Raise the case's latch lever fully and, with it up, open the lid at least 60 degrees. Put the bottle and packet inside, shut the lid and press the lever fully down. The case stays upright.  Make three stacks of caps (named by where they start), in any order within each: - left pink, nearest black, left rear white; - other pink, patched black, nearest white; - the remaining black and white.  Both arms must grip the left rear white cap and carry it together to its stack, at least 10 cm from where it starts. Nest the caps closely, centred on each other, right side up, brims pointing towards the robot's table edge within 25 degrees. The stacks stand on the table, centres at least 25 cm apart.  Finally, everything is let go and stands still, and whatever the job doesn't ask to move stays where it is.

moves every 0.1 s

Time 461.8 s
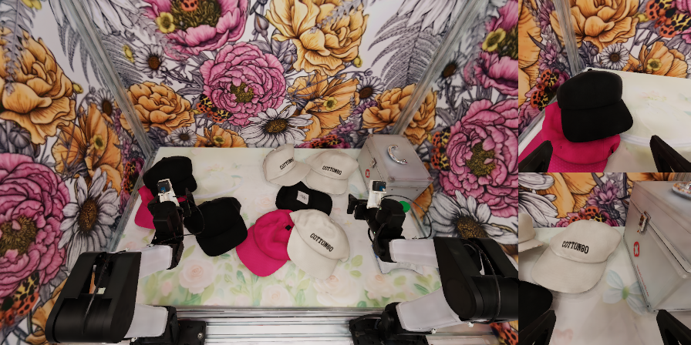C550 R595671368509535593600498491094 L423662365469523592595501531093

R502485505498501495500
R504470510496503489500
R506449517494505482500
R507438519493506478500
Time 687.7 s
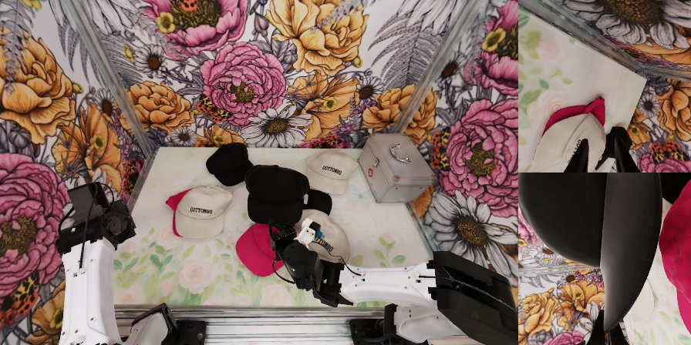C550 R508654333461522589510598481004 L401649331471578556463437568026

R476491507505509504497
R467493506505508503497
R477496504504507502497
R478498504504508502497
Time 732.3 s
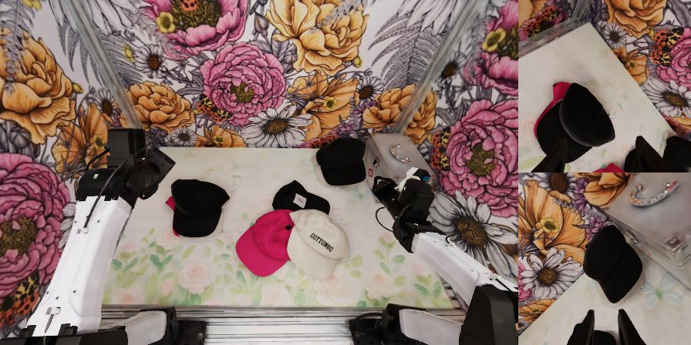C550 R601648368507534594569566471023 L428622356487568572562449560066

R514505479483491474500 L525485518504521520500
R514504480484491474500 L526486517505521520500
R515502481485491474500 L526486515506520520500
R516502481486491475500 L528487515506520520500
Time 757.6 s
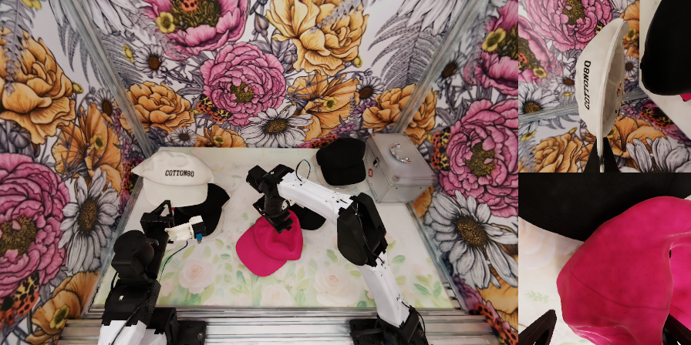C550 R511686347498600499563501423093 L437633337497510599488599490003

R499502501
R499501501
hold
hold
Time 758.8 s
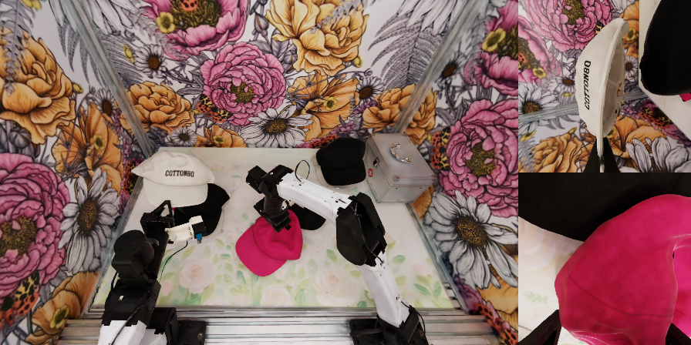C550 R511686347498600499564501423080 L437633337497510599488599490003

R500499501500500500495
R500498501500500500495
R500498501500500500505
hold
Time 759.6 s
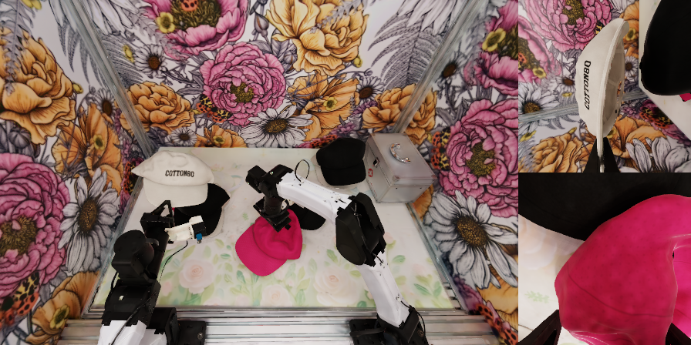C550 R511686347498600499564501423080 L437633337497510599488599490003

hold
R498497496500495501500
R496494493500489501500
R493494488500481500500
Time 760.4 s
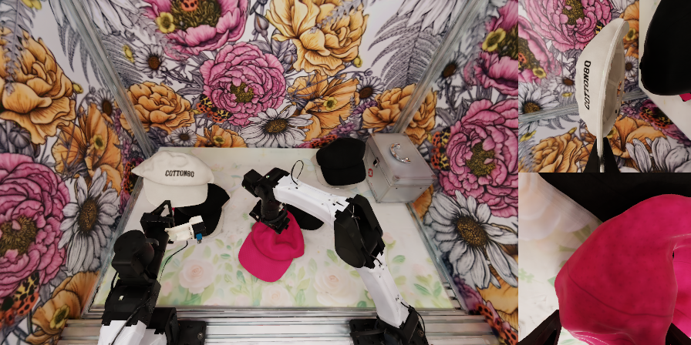C550 R509686343499600498581499442080 L437633337497510599488599490003

R489491475501470502500
R492491480501478502500
R492491482501480502500
R492490484501482503500
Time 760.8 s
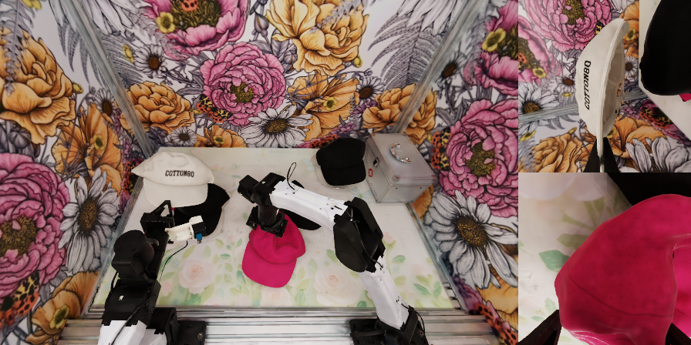C550 R507687338501600497593498464080 L437633337497510599488599490003

R492490484501483503500
R493490484501485503500
R493492486502487503500
R494494487502489503500
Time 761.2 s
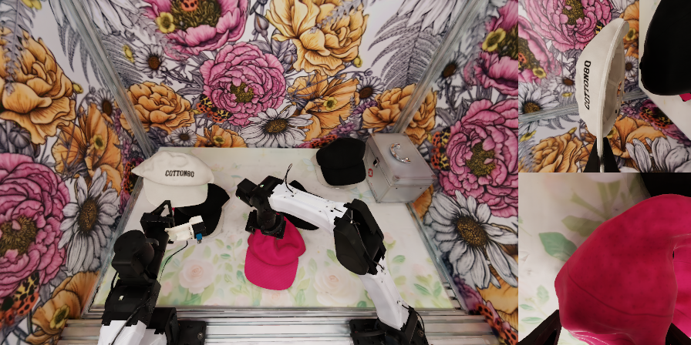C550 R506687335501600496597498476080 L437633337497510599488599490003

R493496488502489503500
R493497488501490502500
R494496489501492502500
R495496490501495502500
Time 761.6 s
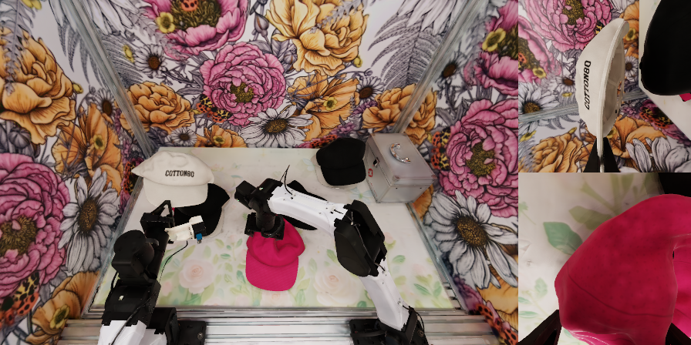C550 R505687334500600497599499483080 L437633337497510599488599490003

R496496492501496502500
R497496492501497502500
R497496492501497502500
R497496492
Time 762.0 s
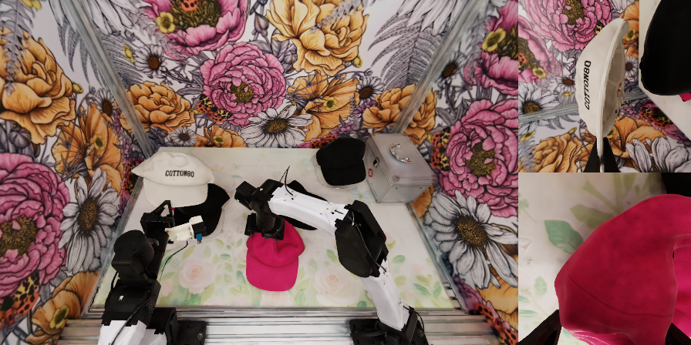C550 R505687334500600497599500485080 L437633337497510599488599490003

R497496493
R497495496
R498495499
R499496502
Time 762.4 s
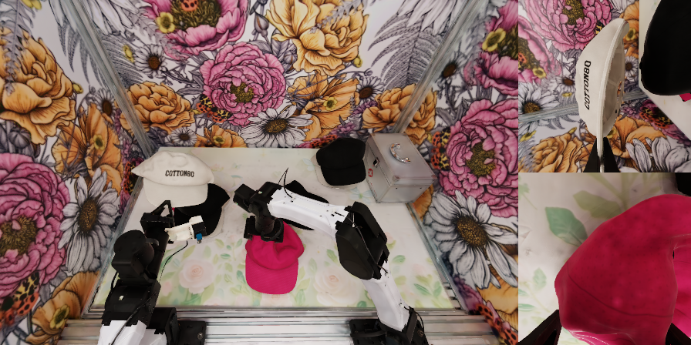C550 R504687332499600497599500487080 L437633337497510599488599490003

R500496502
R500496502
R500497502
R500499502
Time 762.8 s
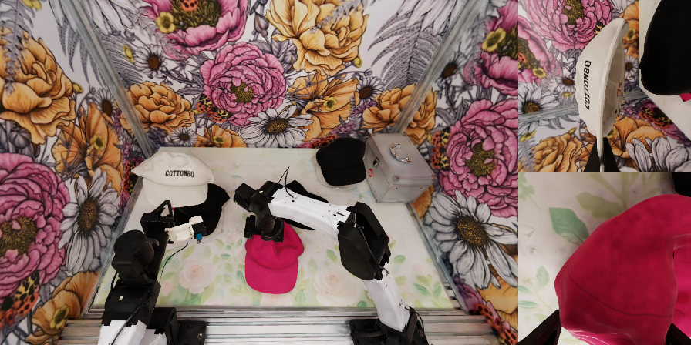C550 R504686332499600498599501487080 L437633337497510599488599490003

R500500502
R500500502
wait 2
R500500501500501500514
R499500501500501500514
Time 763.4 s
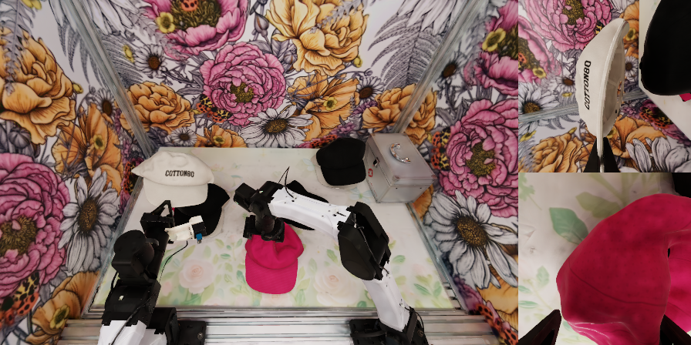C550 R504686332499600498599501487084 L437633337497510599488599490003

R499492501500500500509
R500485501
R503468502500500501500
R509455502499499502500
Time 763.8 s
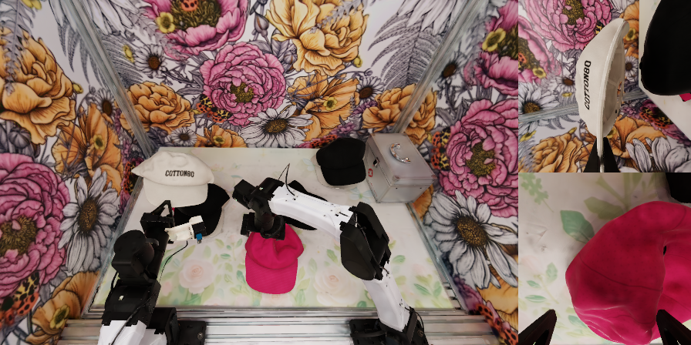C550 R503681332497600498599503487093 L437633337497510599488599490003

R522455505499496506500
R534462510499494510500
R540475511498493511500
R539487512498490513500
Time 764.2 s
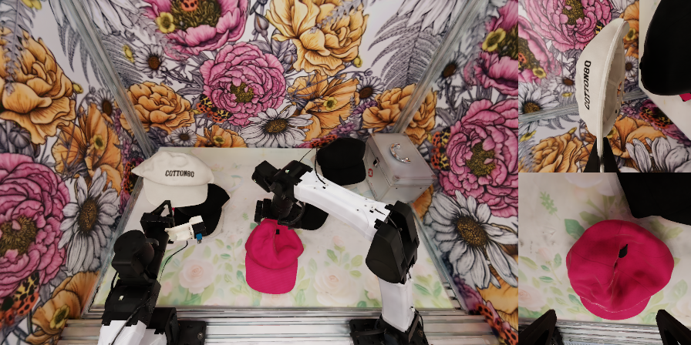C550 R512668335489599499599511488093 L437633337497510599488599490003

R534495513499488516500
R527498512499487516500
R526497514501487518500
R526497516502486520500
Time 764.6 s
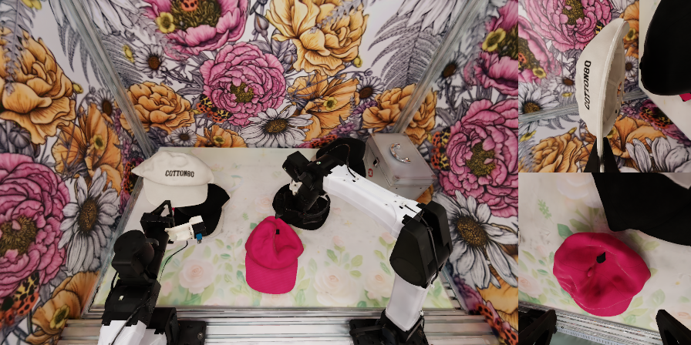C550 R526666340474596496596526495093 L437633337497510599488599490003

R524499513501487519500
R526498514502486520500
R526499513502485521500
R524499510501486519500
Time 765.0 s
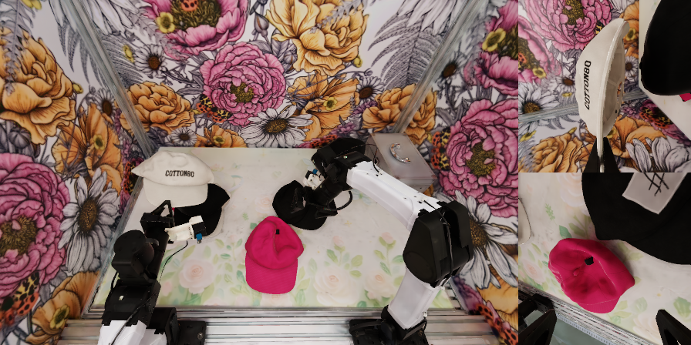C550 R536666345460592494592540502093 L437633337497510599488599490003

R526501511502486520500
R526505509501485521500
R525509507499486519500
R526520506497486519500
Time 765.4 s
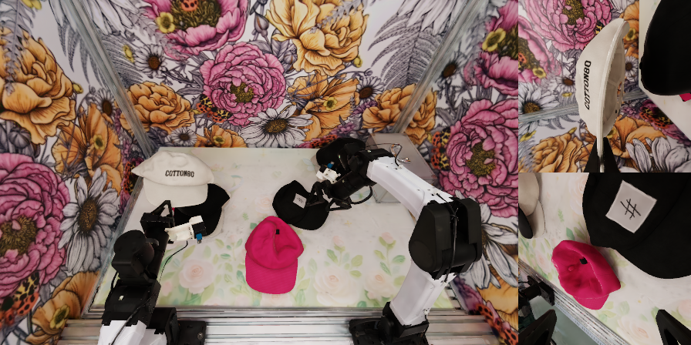C550 R549666351444583493582556512093 L437633337497510599488599490003

R524525506497486519500
R525525509499486520500
R524527509500488520500
R520529507500488519500
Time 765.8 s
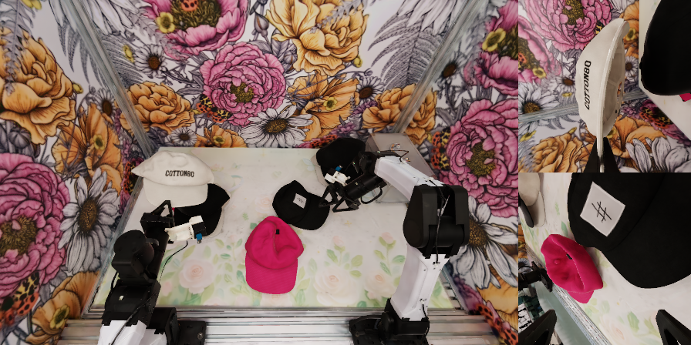C550 R559674355434574486572567519093 L437633337497510599488599490003

R515529504500490517500
R511526503499491515500
R505516500499494512500
R504512500499495511500
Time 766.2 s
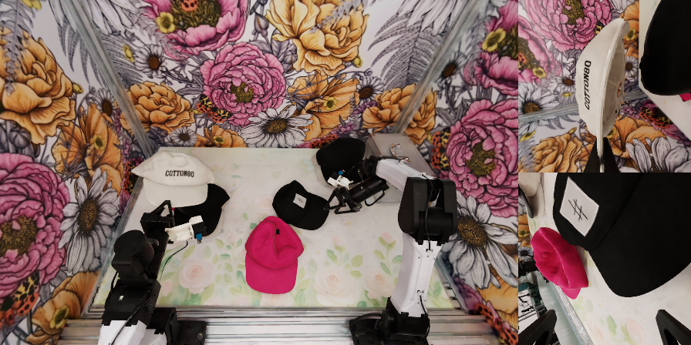C550 R564682357429568482563573525093 L437633337497510599488599490003

R503512498498497510500
R504514500497498510500
R504515498495499509500
R503513498495499508500
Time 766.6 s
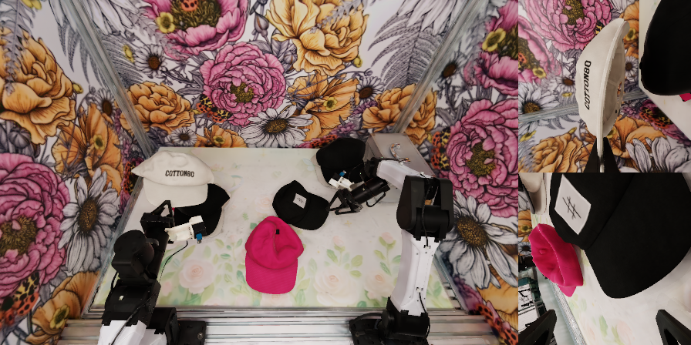C550 R566685358426565481559576528093 L437633337497510599488599490003

R502511498495499508500
R502510498495499508500
R502511497495500508500
R502511496495500507500
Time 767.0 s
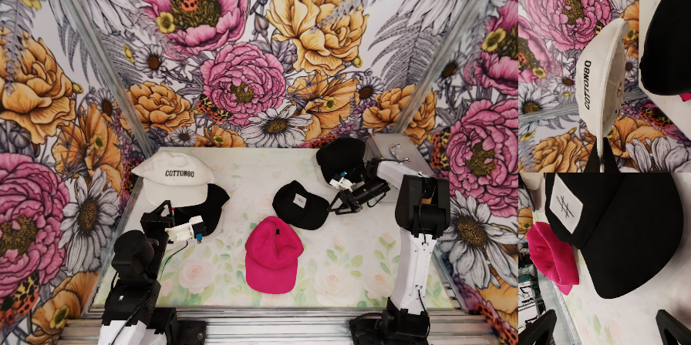C550 R568687358425563480556577530093 L437633337497510599488599490003

R500508495495500506500
R498506496494501506500
R497505496494501505500
R497505496494501505500
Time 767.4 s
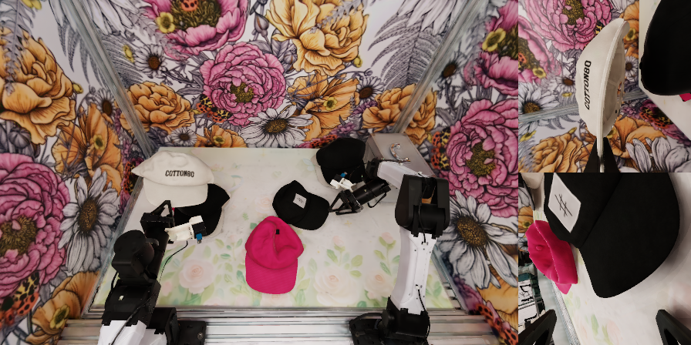C550 R568687359425563479556577531093 L437633337497510599488599490003

R497506495494501505500
R497506495494501505500
R498505495494501505500
R499501497497501503500
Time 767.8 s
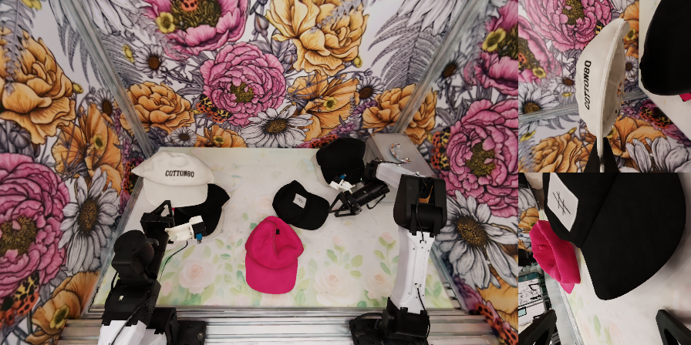C550 R568688358422559477553580527093 L437633337497510599488599490003

hold
hold
hold
hold
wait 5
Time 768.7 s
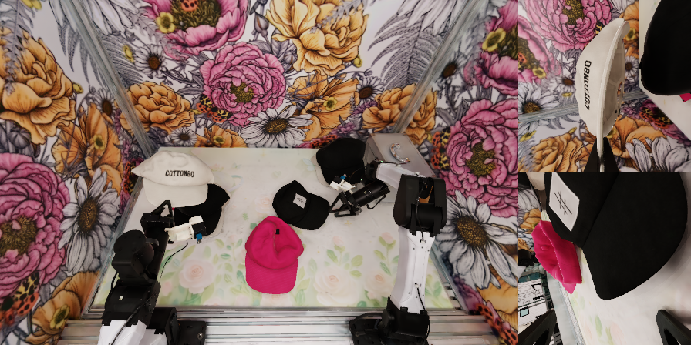C550 R568688357421558477552581526093 L437633337497510599488599490003

hold
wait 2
R492502498499501499495
R485503496498501499495
R486503497498501499490
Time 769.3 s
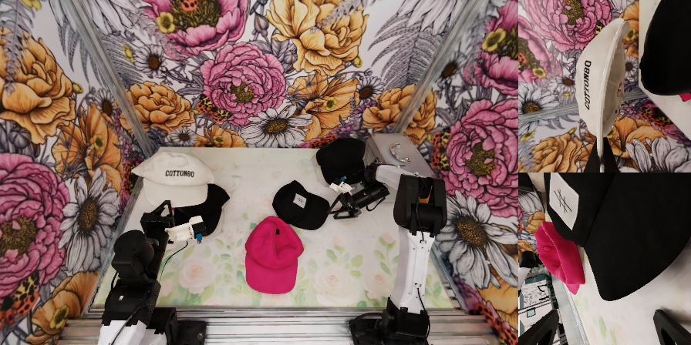C550 R566689356420555477551583522087 L437633337497510599488599490003

R484502500501500497490
R484501501503499497490
R486499502503500497490
R490498504504500497490
